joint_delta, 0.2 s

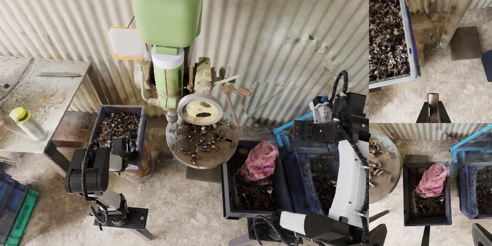R joints -13 76 98 -83 -7 -10, 276 -351 308, 49 2 -87, 0 -100 -2, 94. L joints 8 91 20 17 10 13, 299 324 -31, 58 -9 -81, -14 -99 1, 10. Camera -131 46 929, 55 4 -83, 8 -100 1

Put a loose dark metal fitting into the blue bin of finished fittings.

L541571525589523516490
